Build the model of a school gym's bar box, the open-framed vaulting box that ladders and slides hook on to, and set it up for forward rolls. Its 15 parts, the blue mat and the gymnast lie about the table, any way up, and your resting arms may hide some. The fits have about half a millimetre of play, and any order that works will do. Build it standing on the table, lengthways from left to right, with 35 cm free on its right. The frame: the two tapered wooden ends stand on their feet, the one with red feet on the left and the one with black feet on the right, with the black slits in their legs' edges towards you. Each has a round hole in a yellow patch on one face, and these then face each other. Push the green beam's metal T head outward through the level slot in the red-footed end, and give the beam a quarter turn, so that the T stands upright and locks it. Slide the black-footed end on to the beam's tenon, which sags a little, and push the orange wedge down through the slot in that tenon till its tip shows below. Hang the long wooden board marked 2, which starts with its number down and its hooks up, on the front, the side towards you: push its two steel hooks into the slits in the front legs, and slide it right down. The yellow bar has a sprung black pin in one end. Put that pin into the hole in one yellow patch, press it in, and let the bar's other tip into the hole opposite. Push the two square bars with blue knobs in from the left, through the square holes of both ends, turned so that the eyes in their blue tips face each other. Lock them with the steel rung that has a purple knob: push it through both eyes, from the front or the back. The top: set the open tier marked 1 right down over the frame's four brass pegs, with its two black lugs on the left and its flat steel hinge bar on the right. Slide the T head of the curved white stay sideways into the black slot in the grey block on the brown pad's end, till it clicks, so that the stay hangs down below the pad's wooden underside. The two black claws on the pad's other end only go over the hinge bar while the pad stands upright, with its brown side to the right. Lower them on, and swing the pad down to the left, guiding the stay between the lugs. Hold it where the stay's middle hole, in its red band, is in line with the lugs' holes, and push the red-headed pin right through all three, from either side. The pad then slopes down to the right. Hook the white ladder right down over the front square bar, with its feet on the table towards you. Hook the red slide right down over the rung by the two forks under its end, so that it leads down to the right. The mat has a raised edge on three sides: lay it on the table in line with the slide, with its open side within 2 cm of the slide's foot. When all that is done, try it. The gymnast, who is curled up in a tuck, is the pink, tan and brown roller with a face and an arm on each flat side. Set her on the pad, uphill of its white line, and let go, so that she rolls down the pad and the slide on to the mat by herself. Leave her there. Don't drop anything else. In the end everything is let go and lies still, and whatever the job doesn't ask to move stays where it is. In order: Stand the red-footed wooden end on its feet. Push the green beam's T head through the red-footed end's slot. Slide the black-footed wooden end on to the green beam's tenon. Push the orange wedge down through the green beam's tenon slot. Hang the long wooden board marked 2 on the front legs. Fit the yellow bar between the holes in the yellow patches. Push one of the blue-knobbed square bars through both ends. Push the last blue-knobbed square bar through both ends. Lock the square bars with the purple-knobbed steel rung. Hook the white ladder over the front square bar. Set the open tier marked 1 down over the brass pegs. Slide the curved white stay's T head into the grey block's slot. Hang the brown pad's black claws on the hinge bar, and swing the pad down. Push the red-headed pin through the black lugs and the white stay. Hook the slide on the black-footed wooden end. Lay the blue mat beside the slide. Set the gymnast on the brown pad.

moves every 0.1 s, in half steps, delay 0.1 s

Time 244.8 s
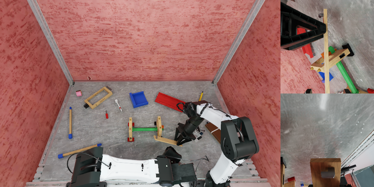C550 R553700329451577459525467409027 L539681313522564574452573451033

R478472467486498507490 L490496503510498509500
R478470469486498507490 L490498503510498509500
R482472471488498505490 L490498503510498509500
R487474473488500503490 L490498503510498509500
R491476475490500503490 L490498503510498509500
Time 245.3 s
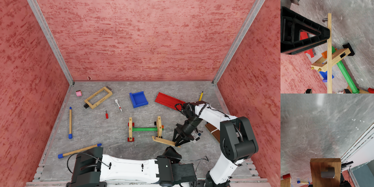C550 R550699327450575457527466410027 L539681313522563574452573452033

R491476477490500501490 L490498503510498509500
R493476478490500501490 L492500502508498508500
R493478478490500501490 L494500502506498506500
R493476478490500501490 L496500502
R493478478490500501490 L498496502
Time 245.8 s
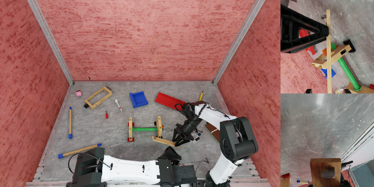C550 R550698327449574456527466410027 L538681313519561577450573454033

R493478478490500501490 L500496500
R493478478490500501490
R493476478490500501490
R493476478490500501490
R495478480490500501490
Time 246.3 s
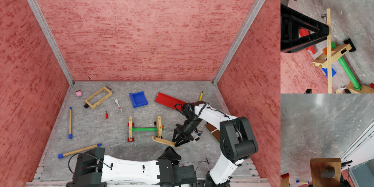C550 R550698326449574456527465410027 L538681313519561577449573454033

R495480484492502502490
R495482486494500502490
R497482486494500502490
R497482486
R497482486
R497482486
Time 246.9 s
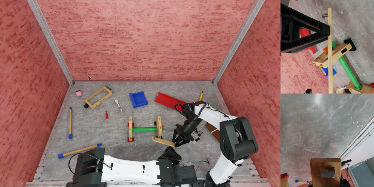C550 R549698326449573455527464411027 L538681313519561577449573454033

R497482486
R497484490
R496486494
R498490498
R498492502
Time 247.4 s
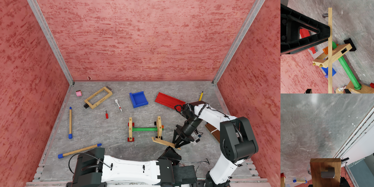C550 R549697324449572452527461412027 L538681313519561577450573454033

R498494502
R498494504
R498494504
R498494504
R498494504
R498494504
R498494504
R498496504
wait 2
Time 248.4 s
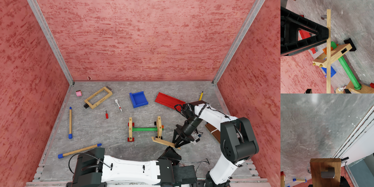C550 R549696324449572453528462412027 L538681313519561577450573454033

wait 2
L502504506
L501508510
L503510512
L503512514
L503516516
L501518518
L501522518
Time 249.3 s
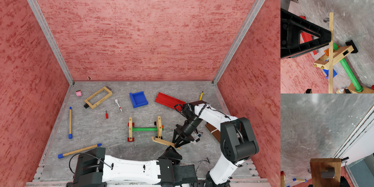C550 R549696324449572453528462412027 L539681314520560577451574455033

L499526518
L497526516
L497528518
L497528518
L497528516
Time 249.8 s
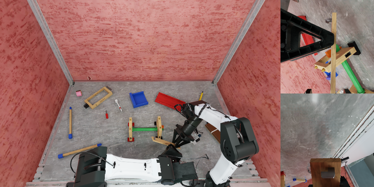C550 R549696324449572453528462412027 L540682317520559578451575455033

L497528516
L499528516
L499528516
L499530516494500504500
L499532514494502504500
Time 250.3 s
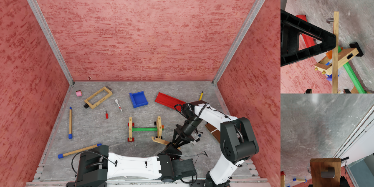C550 R549696324449572453528462412027 L540684319519559579451575456033

L501530512494502504500
L501528512494504502500
L501528514494504502500
L501528512494504502500
L501530514494504502500
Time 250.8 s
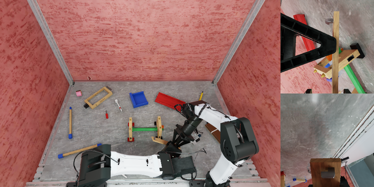C550 R549696324449572453528462412027 L541686322518559579451575455033

L501532512494504502500
L501532512494504502500
L500528508494504502500
L500524504494504502500
L498522500494504502500
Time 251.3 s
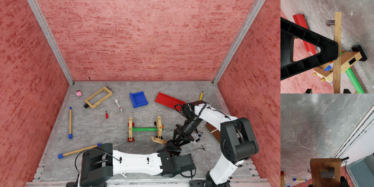C550 R549696324449572453528462412027 L541687324518559579451575456033

L498522500494504502500
L498522500494504502500
L498522500494504504500
L496522500492502504500
L496522500492502504500
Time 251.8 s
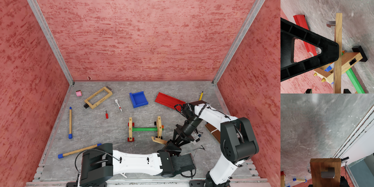C550 R549696324449572453528462412027 L541687324518558579451575456033

L496520500492502502500
L496518500494502502500
L496518500494502502500
L496518500494502502500
L496518502494502502500
L496518502494502502500
L496516502494502502500
L496516500494502502500
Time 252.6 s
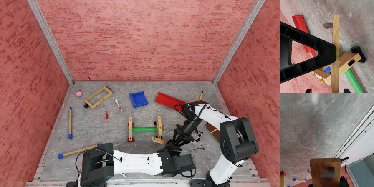C550 R549696324449572453528462412027 L541688324518559579451575455033

L496516500494502502500
L496516500
L496514500
L496514500
L496514500
L496514502
L496514502
L496512502
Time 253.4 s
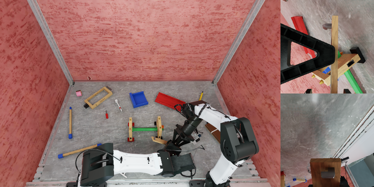C550 R549696324449572453528462412027 L542689324519560578451574455033

L496512500
L496512500
L496512500
L496512500
L496512500
L498510500
L500504500
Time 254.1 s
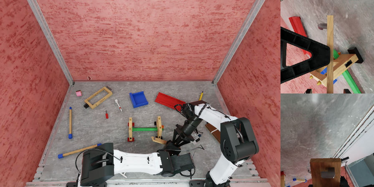C550 R549696324449572453528462412027 L541690324518561577450573454033

hold
hold
hold
L500500500500502500467
L500500500500502500467
L500500500500500500487
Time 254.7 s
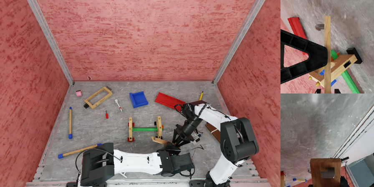C550 R549696324449572453528462412027 L541690324518561577450573454010

L500498500500500500495
L500498500500500500495
L500498500500500500495
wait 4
R502500500500500500528
R502502502500500498528
R502502502502500498524
R504502502
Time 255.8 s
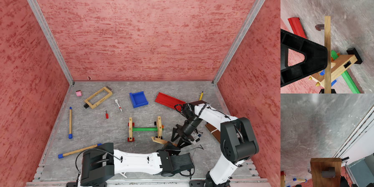C550 R549696324449572453528462412054 L541690324518561577450573454006

R504504502
R504504502
R508498504
R512494509
R519480517 L498498504496500498495
R529470520 L494496508494498496495
R539462522 L485492515482496493495
R547460519496500496500 L477488519475494489495
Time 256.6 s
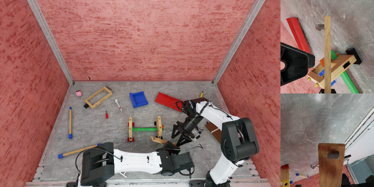C550 R549692328447573456527466410054 L540691325518563576450572452006

R545456517502496498500 L469484522465492482495
R543452516510494501500 L465472520459490476495
R535448518522488505500 L465470512453490471495
R529444522532486508500 L464476504452490471495
R523442523540480508500 L464484494449490473495
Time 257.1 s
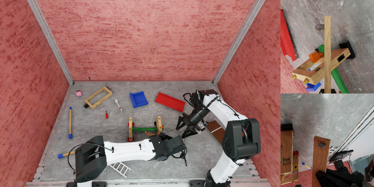C550 R555682335444574462528475408054 L533690332518577562460563434006

R519440527546478509500 L465488488449490473495
R514444529548474507500 L467490484450490471495
R514452533548472503500 L467490482450490471495
R510460535548468501500 L469490478450490469495
R508466538548464497500 L473488476450490469495
